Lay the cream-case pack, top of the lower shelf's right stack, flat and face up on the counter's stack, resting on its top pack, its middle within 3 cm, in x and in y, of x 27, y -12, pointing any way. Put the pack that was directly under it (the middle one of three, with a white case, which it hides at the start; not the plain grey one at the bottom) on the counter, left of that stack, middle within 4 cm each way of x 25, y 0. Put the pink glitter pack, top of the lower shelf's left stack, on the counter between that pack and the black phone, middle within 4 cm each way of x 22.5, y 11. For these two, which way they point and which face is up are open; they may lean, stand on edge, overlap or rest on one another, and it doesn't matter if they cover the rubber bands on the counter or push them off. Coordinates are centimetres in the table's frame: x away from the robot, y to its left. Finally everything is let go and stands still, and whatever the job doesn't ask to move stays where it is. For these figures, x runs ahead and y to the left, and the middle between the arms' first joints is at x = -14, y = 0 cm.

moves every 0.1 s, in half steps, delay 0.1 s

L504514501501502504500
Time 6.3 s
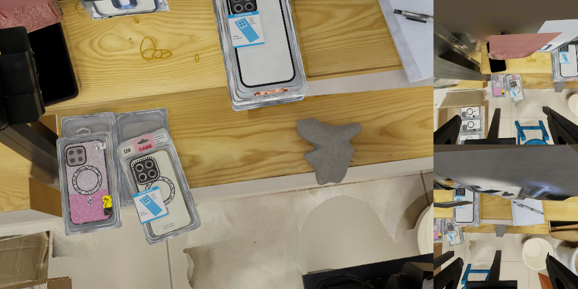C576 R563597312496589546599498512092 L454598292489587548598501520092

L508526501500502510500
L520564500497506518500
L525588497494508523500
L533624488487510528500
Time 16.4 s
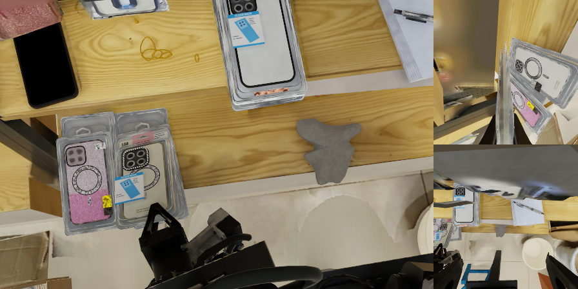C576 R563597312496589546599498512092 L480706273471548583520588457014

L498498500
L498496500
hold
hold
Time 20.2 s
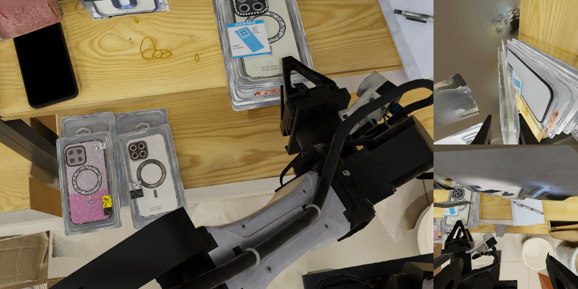C576 R563597312496589546599498512092 L526655313469529591502596470027

L524562504463496471511
L528550505467496469512
L527538507469494470508
L528526505477496473507
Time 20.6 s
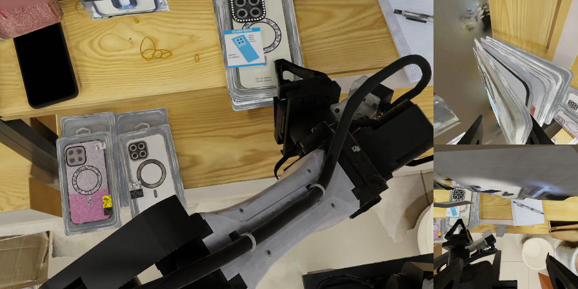C576 R563597312496589546599498512092 L525661312469550581508586450046

L530518504482496476500
L529510489489496482500
L530500481497496483500
L533496474501498484500
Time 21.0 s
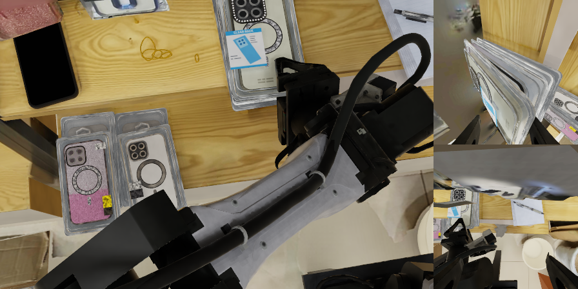C576 R563597312496589546599498512092 L525662311470557576514582444049

L537488468503500484500
L536488472503502486500
L530488483502502488500
L522488492502500488500
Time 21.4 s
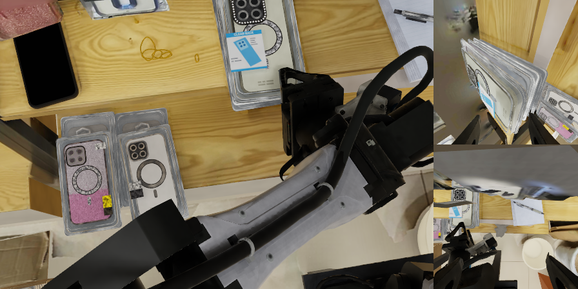C576 R563597312496589546599498512092 L527662308471558576516581444049

L520490494502500490500
L520490494502500490500
L520488494502500490500
L519488495501502492500
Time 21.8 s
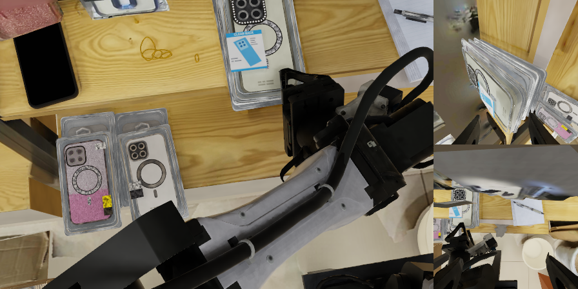C576 R563597312496589546599498512092 L528662308471558576517581445049

L517490497501502492500
L514490501
L510494502
L506496503
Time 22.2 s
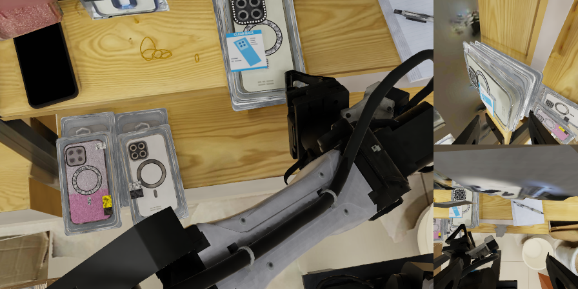C576 R563597312496589546599498512092 L530660307474559577519581445049

hold
hold
hold
hold
